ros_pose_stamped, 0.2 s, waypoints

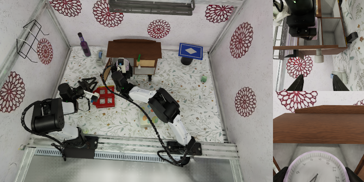R 460 90 168, 99 5 -12, 5 -100 -1, 82. L 341 252 145, 74 -67 -8, -5 6 -100, 45. Camera -122 -21 935, 46 1 -89, 5 -100 1
right_pose: {position: {x: 0.4596, y: 0.0902, z: 0.1677}, orientation: {x: -0.749, y: -0.015, z: -0.662, w: 0.023}}
right_gripper: {position: 0.0815}
left_pose: {position: {x: 0.3413, y: 0.2521, z: 0.1454}, orientation: {x: -0.294, y: 0.672, z: -0.619, w: 0.281}}
left_gripper: {position: 0.0448}

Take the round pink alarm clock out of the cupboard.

right_pose: {position: {x: 0.3906, y: 0.0298, z: 0.1843}, orientation: {x: -0.751, y: 0.021, z: -0.660, w: -0.014}}
right_gripper: {position: 0.0699}
left_pose: {position: {x: 0.3417, y: 0.2514, z: 0.1452}, orientation: {x: -0.294, y: 0.671, z: -0.620, w: 0.282}}
left_gripper: {position: 0.0458}
